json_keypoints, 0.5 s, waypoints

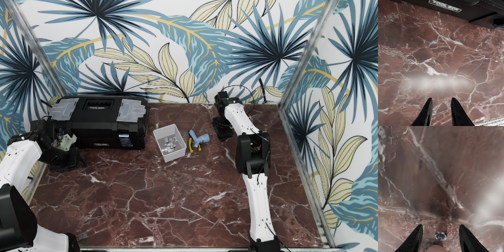R 518 -222 26, 13 1 -99, -94 -30 -13, 49. L 297 333 129, 24 -27 -93, 11 -95 30, 27. Camera -108 -61 880, 62 -1 -78, 0 -100 1
{"right": {"points": [501.9, -222.9, 144.8, 550.5, -211.5, 30.3, 485.2, -232.5, 21.4]}, "left": {"points": [267.8, 365.5, 241.4, 299.4, 311.1, 136.6, 294.2, 355.9, 122.4]}}

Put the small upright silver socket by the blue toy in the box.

{"right": {"points": [501.5, -222.9, 143.3, 530.0, -217.8, 26.0, 503.7, -226.3, 22.6]}, "left": {"points": [267.7, 365.4, 241.5, 299.3, 311.3, 136.5, 294.2, 355.4, 122.6]}}
